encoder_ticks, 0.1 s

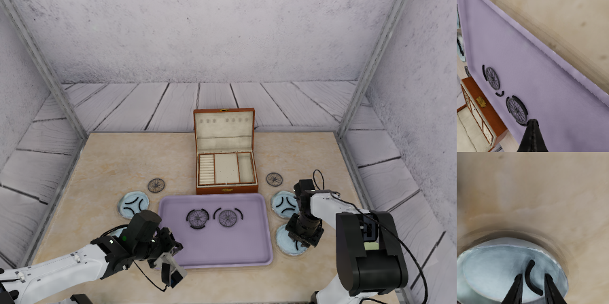R joints 3 92 46 -46 0 38, 237 -295 16, -3 0 -100, -59 -81 2, 24. L joints -40 69 26 -8 13 106, 204 86 63, 33 -56 -76, -38 66 -65, 0. Camera -120 -51 869, 66 -2 -75, -1 -100 1
2078,3091,2576,1525,2044,2477,24,1596,2834,2344,1960,2199,3253,0

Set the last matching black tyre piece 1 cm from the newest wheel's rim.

2078,3113,2574,1540,2042,2470,3,1596,2834,2344,1960,2199,3253,0
